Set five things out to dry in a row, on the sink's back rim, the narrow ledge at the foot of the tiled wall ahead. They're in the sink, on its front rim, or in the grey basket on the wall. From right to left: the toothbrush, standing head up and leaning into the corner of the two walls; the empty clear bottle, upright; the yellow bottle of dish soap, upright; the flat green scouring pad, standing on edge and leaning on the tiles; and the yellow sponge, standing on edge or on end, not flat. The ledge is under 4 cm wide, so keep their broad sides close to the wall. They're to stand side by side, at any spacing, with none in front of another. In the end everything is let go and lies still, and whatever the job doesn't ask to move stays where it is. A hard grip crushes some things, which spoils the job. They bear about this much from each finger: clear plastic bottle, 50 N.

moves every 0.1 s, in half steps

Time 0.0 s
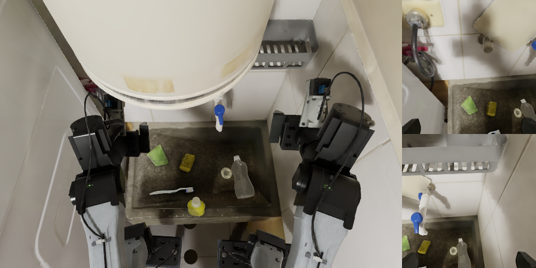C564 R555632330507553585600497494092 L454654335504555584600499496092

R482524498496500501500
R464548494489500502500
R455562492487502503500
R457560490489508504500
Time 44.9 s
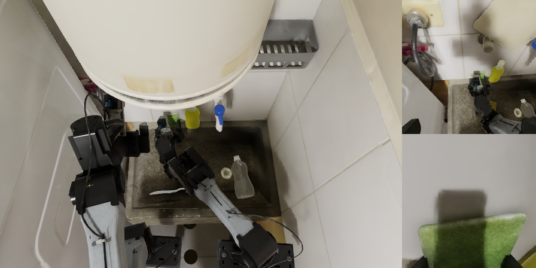C564 R471763398505512599597475498064 L454655335504555583600499496092

R498504500
hold
hold
hold
R496500499500498500520
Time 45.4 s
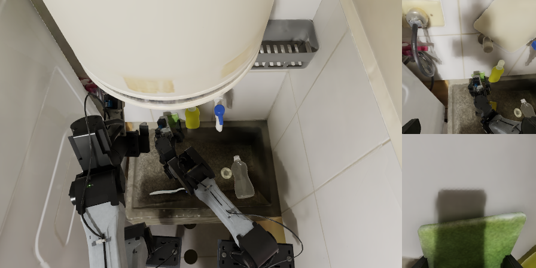C564 R471764398505512599597475498069 L454655335504555583600499496092

R497500497500498500520
R495500495500496500512
R492500492
R488498481500494500500
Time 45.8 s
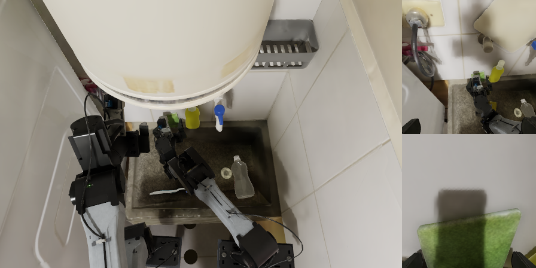C564 R471764398505512599597475498084 L454655335504555583600499496092

R487498468500492500500
R484498462498492498500
R480484469
R472466477503494503500
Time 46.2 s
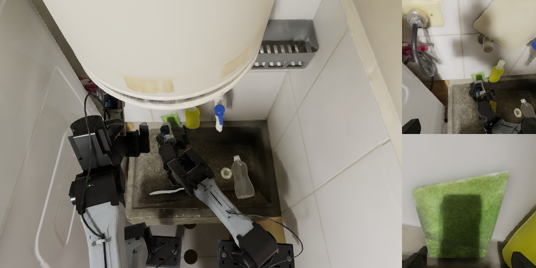C564 R474769392504514599596473500084 L454655335504555583600499496092

R467456484503496503500
R466454488505496505500
R467448493507496506500
R469444493508498508500
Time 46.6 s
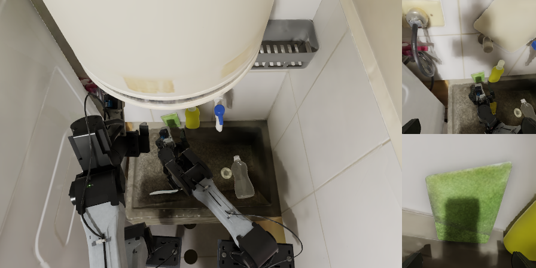C564 R474769388502516599596472503084 L454655335504555583600499496092

R470446497508500508500
R469448501507500506500
R472450504507500506500
R476448507507500506500
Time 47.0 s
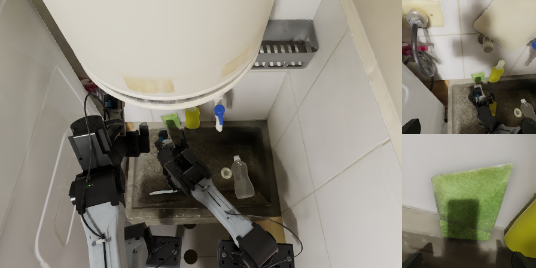C564 R473769387501516599596472503084 L454655335504555583600499496092

R475450509509500506500
R475448509508500508500
R477456509507500506500
R485470505505500505500
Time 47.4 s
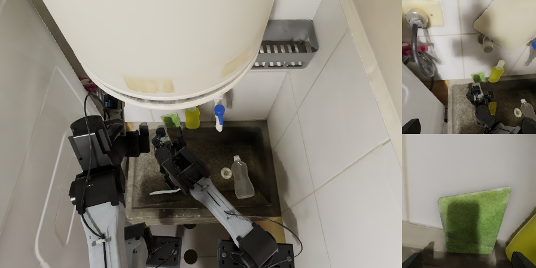C564 R470763388501513599597474503084 L454655335504555583600499496092

R496490501
R505508495
R505512495
R505510497
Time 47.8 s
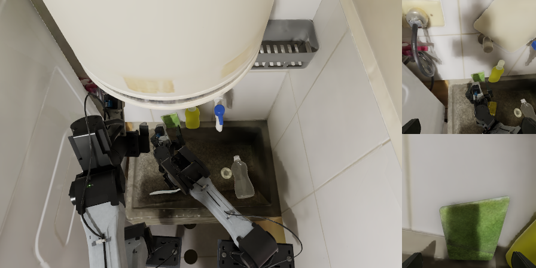C564 R469762388501512599597475502084 L454655335504555583600499496092

R503508497
R503508497
R503508497
R503508497
R503508497
R503508497
R503508497
R498514489488504510495
R496522481477508521495
R490514479472512533490
R477480491479516547490
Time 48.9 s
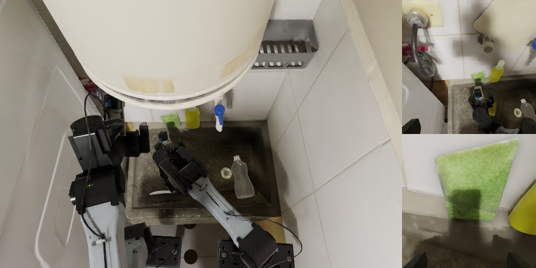C564 R472772382504529595598478503074 L454655335504555583600499496092

R473462502484518552490
R475464503484520554490
R481476494480520553490
R482484488478518550490
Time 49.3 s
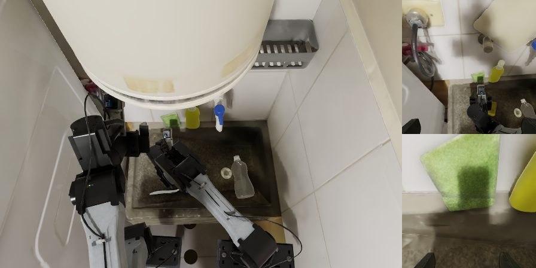C564 R471772379507543590600497493059 L454655335504555583600499496092

R476486486476516552490
R472484490476516552490
R467480491476516552490
R467480491476518552490
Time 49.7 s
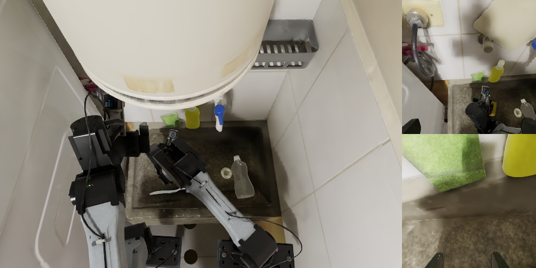C564 R471774374506559581597514482044 L454655335504555583600499496092

R468480489474518550490
R470482487473518549491
R471482485473518549495
R471482485471520547500
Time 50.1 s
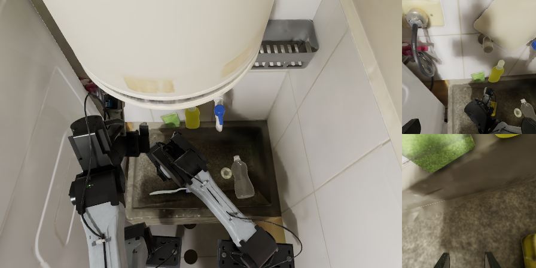C564 R469776368501572569591528469034 L454655335504555583600499496092

R471482485469520546500
R474482486471520545500
R478480487470522544500
R483482486468522542500
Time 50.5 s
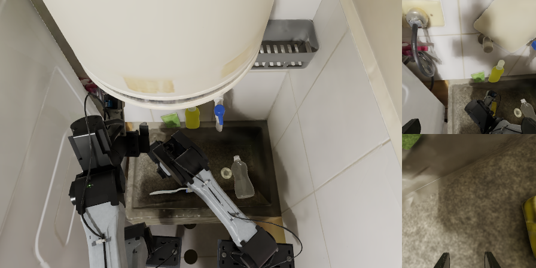C564 R467777363494583556581537454034 L454655335504555583600499496092

R485480484468524542500
R486478482468524542500
R489478475466524540500
R492478472465524539500
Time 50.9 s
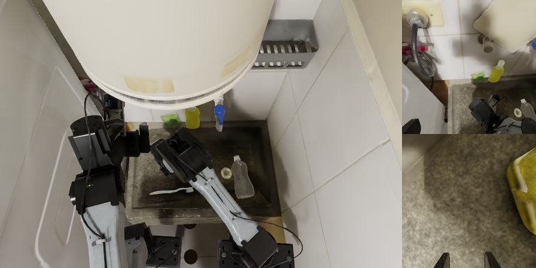C564 R467778357486589543569540440034 L454655335504555583600499496092

R497478467463524537500
R502476462463524535500
R505474458463524535500
R508476455462524532500
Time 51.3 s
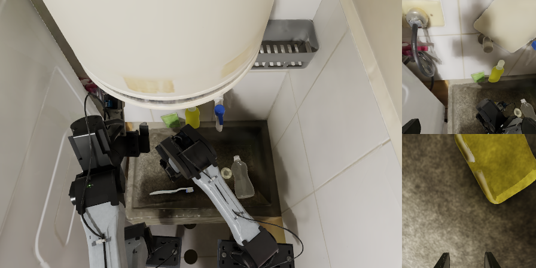C564 R470778349478594528555535424034 L454655335504555583600499496092

R509478451462524532500
R508478448462526532500
R505480450464524531500
R501480461469522528500
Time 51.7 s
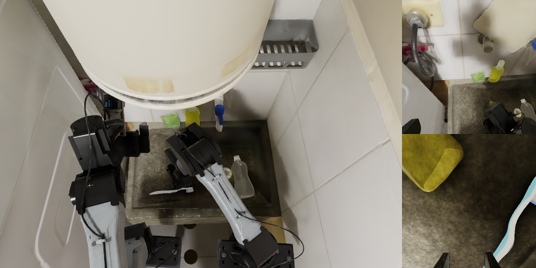C564 R475779336469595510539522411034 L454655335504555583600499496092

R496480472474518525500
R492476492483512521500
R490478498488510518500
R492482498490510516500
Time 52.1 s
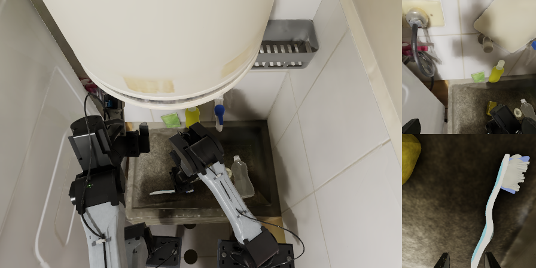C564 R476779331463593503531515406034 L454655335504555583600499496092

R495484495491508514500
R497486495489508514500
R497488495489508512500
R497490495491508512500
